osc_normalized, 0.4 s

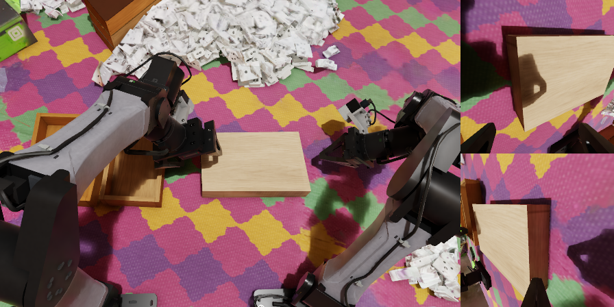R 311 -272 71, 15 69 -71, 5 -72 -70, 0. L 294 16 100, 2 -49 -87, 4 -87 49, 88. Camera 0 8 716, 44 -9 -90, -3 -100 8

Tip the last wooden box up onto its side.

[0.000, 0.000, 0.000, 0.000, 0.000, 0.000, 1.00, 0.002, 0.003, 0.000, -0.004, 0.005, -0.005, -0.94]
